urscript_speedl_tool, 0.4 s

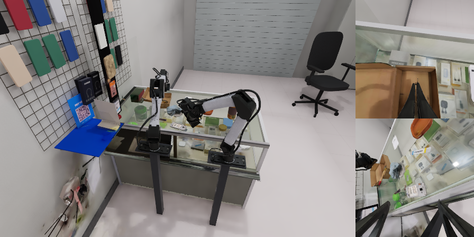R 77 717 1013, -7 69 72, 57 62 -53, 91. L -117 756 1490, 4 77 64, 100 0 -6, 1. Camera 845, 0 58 81, 100 0 0

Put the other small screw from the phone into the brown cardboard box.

speedl(in_tool([0.000, -0.001, -0.001, 0.00, 0.00, 0.00]), a=5) # right
rq_move(1) # right
speedl(in_tool([-0.002, -0.001, 0.001, 0.00, 0.00, 0.00]), a=5) # left
rq_move(255) # left
